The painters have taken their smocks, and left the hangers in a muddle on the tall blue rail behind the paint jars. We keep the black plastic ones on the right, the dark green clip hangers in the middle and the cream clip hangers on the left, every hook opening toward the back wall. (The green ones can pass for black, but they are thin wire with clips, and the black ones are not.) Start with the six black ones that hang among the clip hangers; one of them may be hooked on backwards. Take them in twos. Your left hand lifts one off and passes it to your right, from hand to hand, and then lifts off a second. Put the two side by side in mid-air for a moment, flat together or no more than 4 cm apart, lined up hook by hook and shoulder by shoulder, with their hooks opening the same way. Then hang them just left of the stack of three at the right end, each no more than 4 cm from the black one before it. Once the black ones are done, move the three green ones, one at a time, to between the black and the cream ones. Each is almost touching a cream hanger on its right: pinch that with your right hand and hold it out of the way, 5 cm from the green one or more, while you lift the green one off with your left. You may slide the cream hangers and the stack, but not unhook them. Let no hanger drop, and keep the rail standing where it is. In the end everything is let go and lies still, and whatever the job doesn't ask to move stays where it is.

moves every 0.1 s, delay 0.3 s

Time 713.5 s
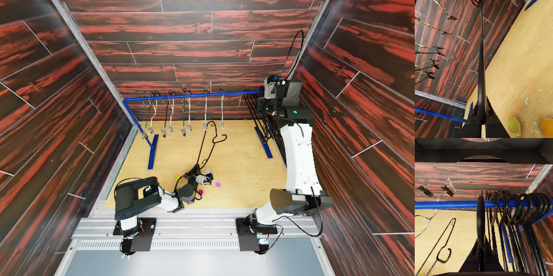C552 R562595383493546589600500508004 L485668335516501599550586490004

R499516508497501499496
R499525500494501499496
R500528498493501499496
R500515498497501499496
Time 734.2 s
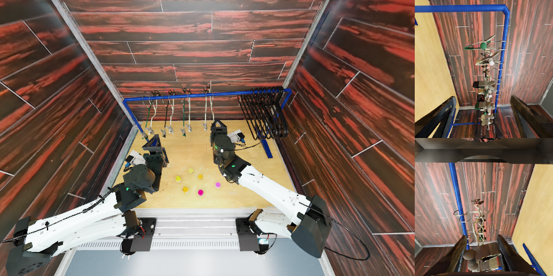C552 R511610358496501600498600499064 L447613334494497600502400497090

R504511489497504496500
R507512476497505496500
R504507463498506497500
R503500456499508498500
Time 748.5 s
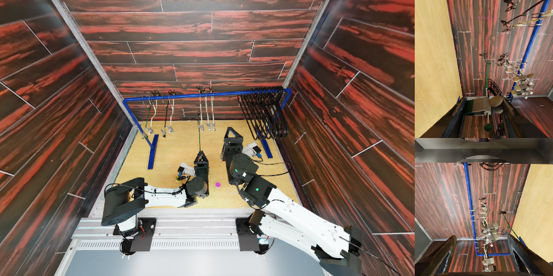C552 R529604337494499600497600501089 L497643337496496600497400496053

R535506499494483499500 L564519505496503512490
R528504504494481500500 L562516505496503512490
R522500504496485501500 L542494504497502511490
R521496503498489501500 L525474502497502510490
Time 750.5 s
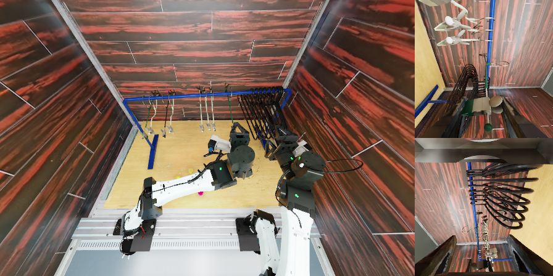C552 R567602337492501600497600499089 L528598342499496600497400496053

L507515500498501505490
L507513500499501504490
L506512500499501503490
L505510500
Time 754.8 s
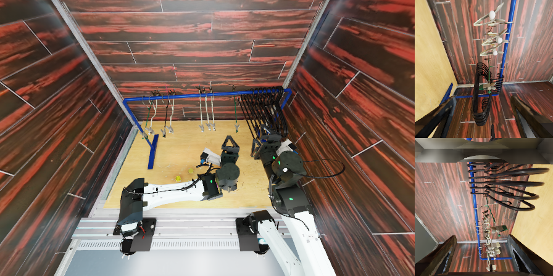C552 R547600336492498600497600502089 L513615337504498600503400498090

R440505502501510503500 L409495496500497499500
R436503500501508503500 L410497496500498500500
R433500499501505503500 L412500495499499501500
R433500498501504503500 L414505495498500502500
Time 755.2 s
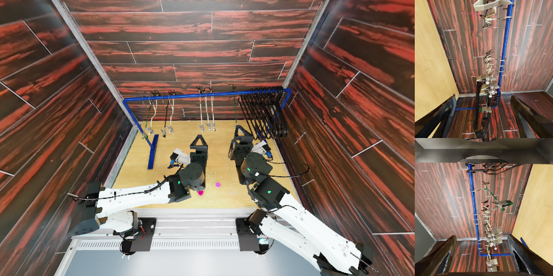C552 R522604337494499600497600501089 L484614335500498600504400498090

R432501498501504502500 L418509494497501503500
R430506498500503500500 L423512494496502504500
R428510498499502498500 L427514494496503504500
R430511498499502497500 L439509495497502502500
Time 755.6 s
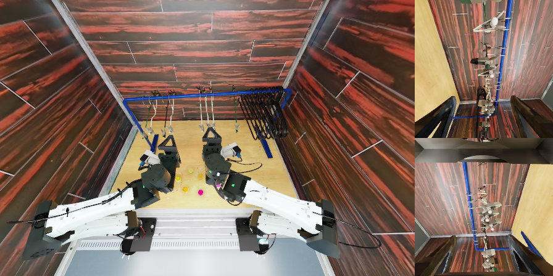C552 R496606338494499600496600500089 L454613334497498600502400498090

R432512498499501495500 L449506495499500501500
R445512499499501495500 L471500497500499500500
R456511500499500495500 L486501499501498500500
R477508501499500495500 L496501499
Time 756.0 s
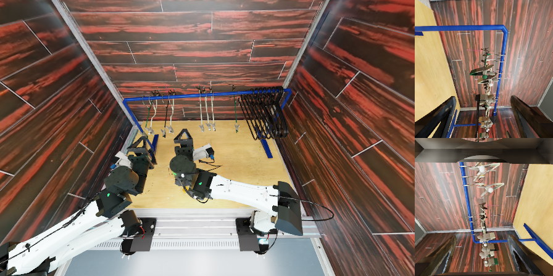C552 R471608337494500600496600500089 L430612332494497600500400497090

R491505501499500496500 L496500499
R499506499499500495500 L496500499
R499507499499500495500 L496500498
R499507499499500495500 L496500498
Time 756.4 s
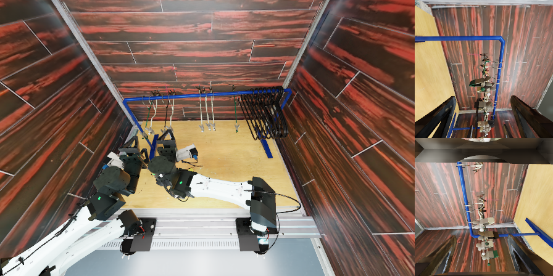C552 R460609338493499600496600500089 L427612332493497600501400497090

R499507499499500495500 L496500498
R499507499499500495500 L496499498
R499507499499500495500 L495497498
R499507499499500496500 L496496498
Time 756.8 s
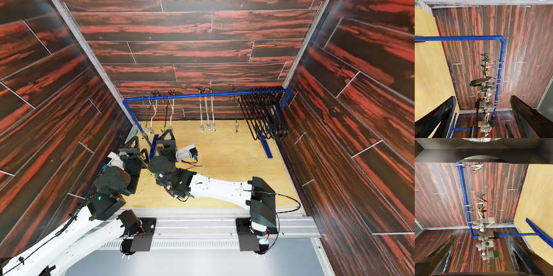C552 R460609338494499600496600500089 L427613332493498600501400498090

R499507499499500496500 L497498499
R499507499499499497500
R499506499499499497500
R498505499
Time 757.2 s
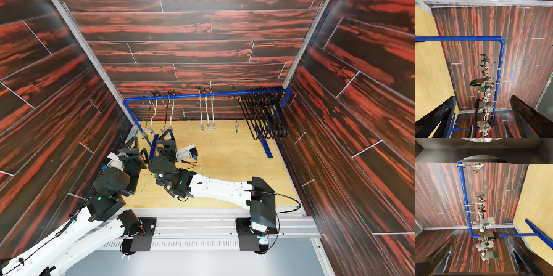C552 R460609338494499600498600500089 L427612331493496600500400496090

R499504499
R499503499
R499502500
hold
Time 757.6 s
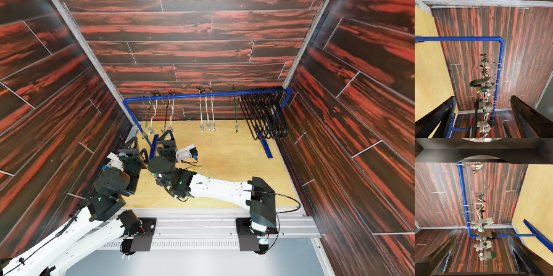C552 R460610338494500600500600500089 L426612331493496600500400496090

hold
hold
R494503514498499500500
R489507528496498499500
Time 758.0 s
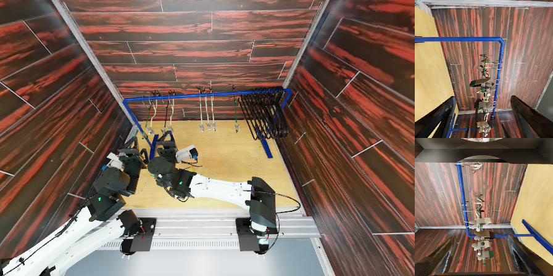C552 R460611338494501600501600499089 L426612331492496600500400496090

R488502539497498500500
R490499545
R495497540499499502500
R496496534500500503500
R498495519501500503500
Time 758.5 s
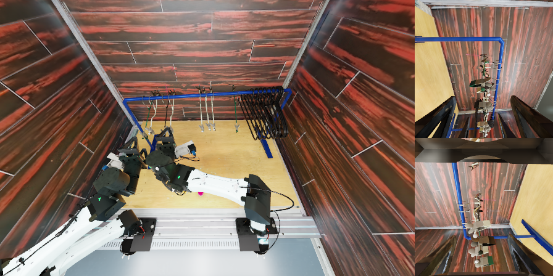C552 R458612347493504600503600497089 L426612331492496600500400496090

R499495508501501503500 L499500500
R500495502501501503460 L500500500
R500495502501501503460 L501501500
R501493503501501503470 L501499500
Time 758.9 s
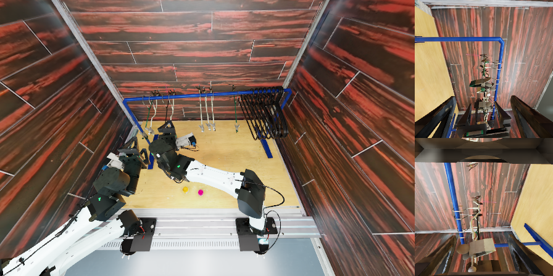C552 R458612354494504600503600496089 L426612331492496600500400496090

R503492504502500504488 L500496501500499500500
R515491505502500505488 L509492501502495498500
R527491506502500505488 L519488501503492496500
R539491505502500505490 L538488502503494496500
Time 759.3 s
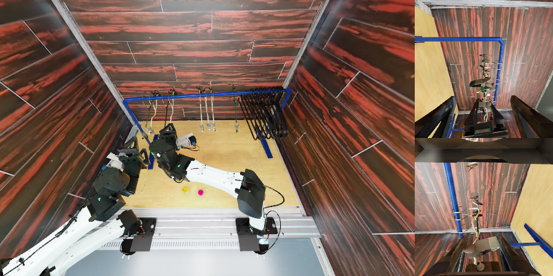C552 R458612354494504600503600496054 L426612331492496600500400496090

R548491506501502503490 L546487503503495495500
R548492506501503503490 L544485502503497495500
R546493506501503502490 L541486502503498495500
R529494503501502502490 L524489502502499497500
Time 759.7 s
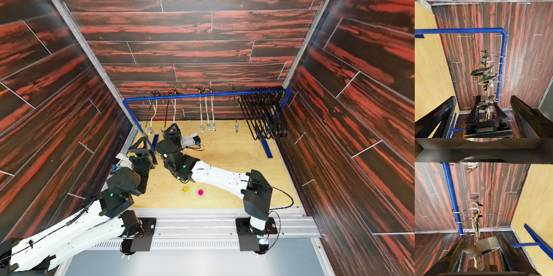C552 R464612354492503600501600497054 L437614332491497600502400497090

R516495501 L509491501501500497500
R506495500 L500491501
R504494500 L499491500
R504494500 L500491500
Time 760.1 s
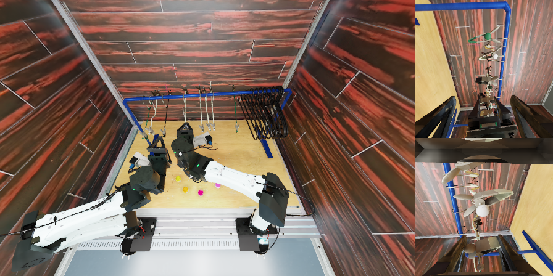C552 R476612356494504600502600496054 L450615334492497600503400497090

R504494500 L500491500
R504494500 L499491500
R504494500 L499491500
R504494500 L500492500
R504494500 L500496500
R504494500
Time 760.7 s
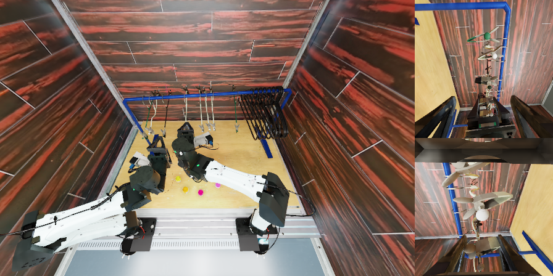C552 R476612356494504600502600496054 L450613334492497600502400497090

R504495500
R503495500
R502495500
R501496500
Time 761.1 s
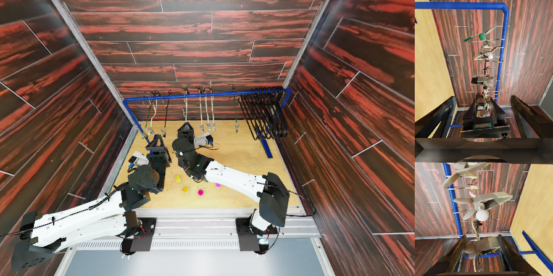C552 R476612356494504600501600496054 L450612333492497600501400497090

R500497500
R500498500
hold
hold
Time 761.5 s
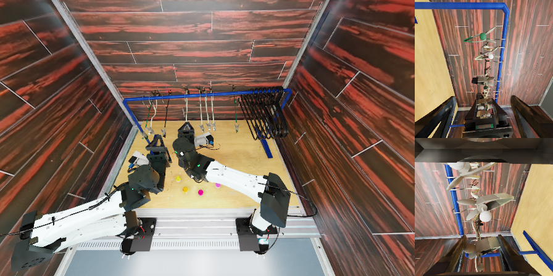C552 R477612356494503600500600497054 L450612333492497600501400497090

hold
L504501514497504501500
L509502527495508502500
L507496536497507500500
L507495538500506499500
L507499534500505500500
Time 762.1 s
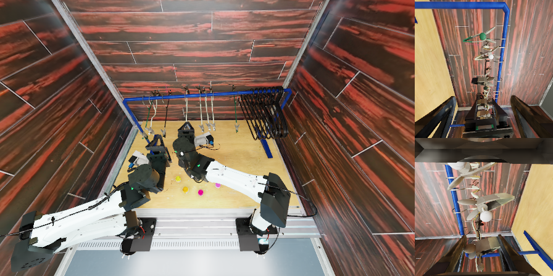C552 R477611356494503600500600497054 L449611336492498600500400498090

L505501532500503500500
L504500519501502500500
L502500507501501500500
L502499501
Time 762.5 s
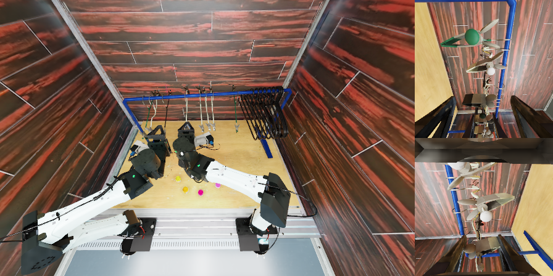C552 R477611356494503600500600497054 L448611348492500600502400500090

L502498500
L502498500
L502498500
L502498500
L501498501
L501499501
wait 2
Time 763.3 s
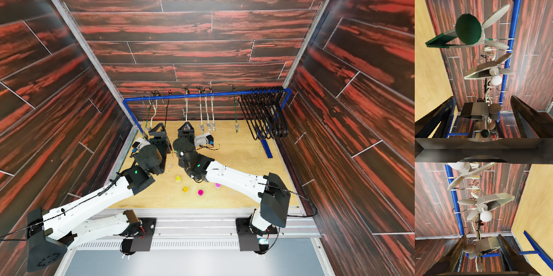C552 R477611356494503600500600497054 L449611350492500600501400500090

L501502500
L501503500
L501504500
L500503500
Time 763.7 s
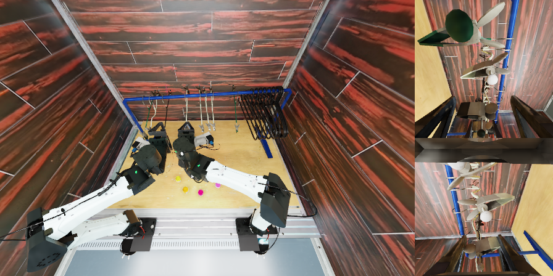C552 R477611356494503600500600497054 L449610350493498600501400498090

L500503500499500500460
L500503500499500500460
L500502500499500501470
L499500499499500501490
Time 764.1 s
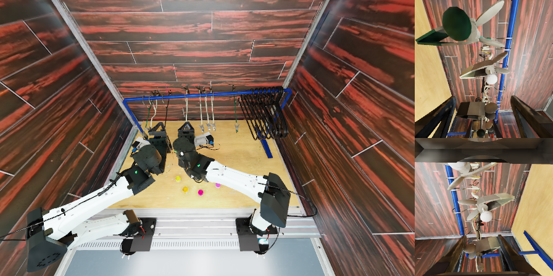C552 R477611356494503600500600497054 L449610350493498600501400498081

L498490498499500502490
L497481498499500503490
L498482498500500502490
L499484499502500499490
